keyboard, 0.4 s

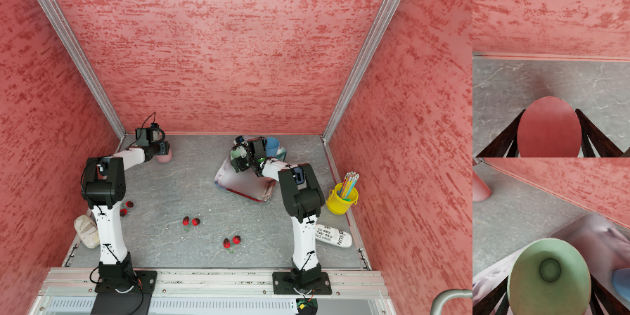R 27 811 657, -42 64 64, 83 -2 56, 94. L -367 814 738, 3 65 76, 100 -1 -3, 69. Camera 895, 1 77 63, 100 -1 0

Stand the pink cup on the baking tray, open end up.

R> d15 r53 s33 k1 e1 j3 L> d6 r39 s2 e1 l4 x12
